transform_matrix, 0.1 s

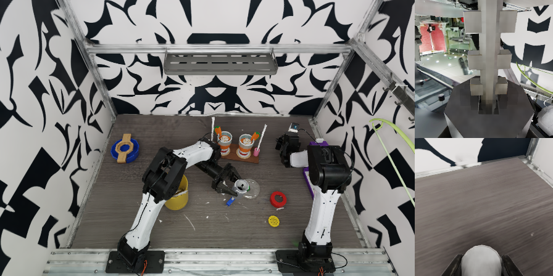R 539 -365 38, 83 -33 -46, -37 -93 0, 35. L 210 -68 158, -63 -77 -6, 77 -63 0, 48. Camera -151 59 883, 64 -1 -77, -1 -100 1
right matrix: 0.424 -0.374 0.825 0.539 -0.170 -0.928 -0.333 -0.365 0.890 0.001 -0.456 0.038; gripper: 0.035
left matrix: 0.044 0.775 -0.630 0.210 0.047 -0.632 -0.774 -0.068 -0.998 0.004 -0.064 0.158; gripper: 0.048

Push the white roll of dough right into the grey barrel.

right matrix: 0.461 -0.311 0.831 0.528 -0.148 -0.950 -0.274 -0.346 0.875 0.003 -0.484 0.079; gripper: 0.033
left gripper: 0.005
